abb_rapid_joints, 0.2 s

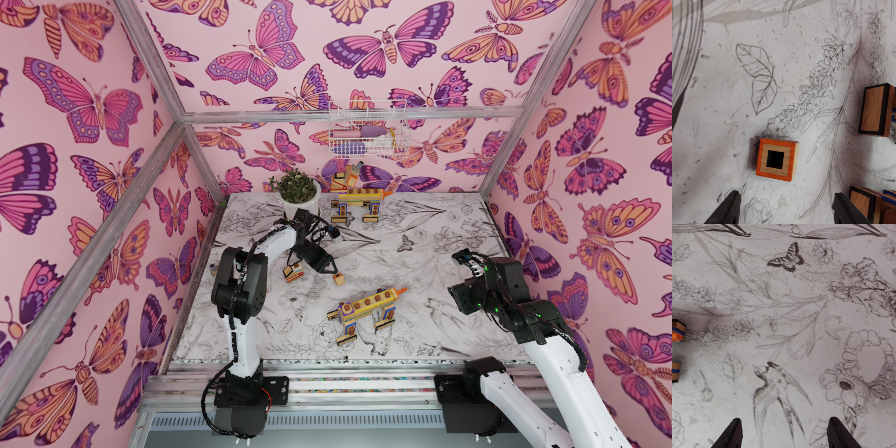R joints 11 41 51 -58 0 -12, 211 -265 207, 63 12 -77, 34 -93 13, 49. L joints -18 115 83 -50 37 29, 353 86 73, -7 -62 -78, -74 -49 46, 52. Camera -121 59 908, 62 1 -79, -1 -100 -2
T_ROB_R: MoveAbsJ [10.8,41.4,50.7,-58.4,-0.3,-11.8], vmax, fine, tool0;
T_ROB_R: g_MoveTo 48.8;
T_ROB_L: MoveAbsJ [-17.8,114.9,83.3,-49.7,37.3,29.0], vmax, fine, tool0;
T_ROB_L: g_MoveTo 52.5;

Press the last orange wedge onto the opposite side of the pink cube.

T_ROB_R: MoveAbsJ [10.6,41.1,50.6,-58.1,0.4,-11.6], vmax, fine, tool0;
T_ROB_R: g_MoveTo 49.3;
T_ROB_L: MoveAbsJ [-18.0,114.8,83.5,-49.6,37.5,28.7], vmax, fine, tool0;
T_ROB_L: g_MoveTo 53.8;
